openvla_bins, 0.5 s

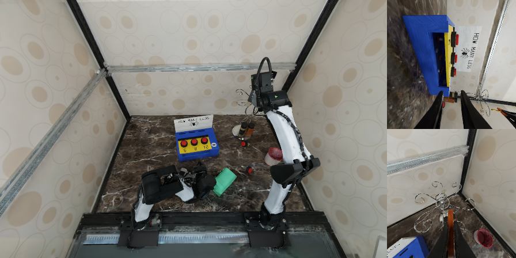R 336 -159 738, 44 -27 86, 86 39 -32, 9. L 31 187 864, -7 -68 73, -4 -73 -68, 30. Camera 883, -1 -65 -76

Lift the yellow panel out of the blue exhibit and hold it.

95 131 119 125 88 78 0 128 128 128 128 128 128 81
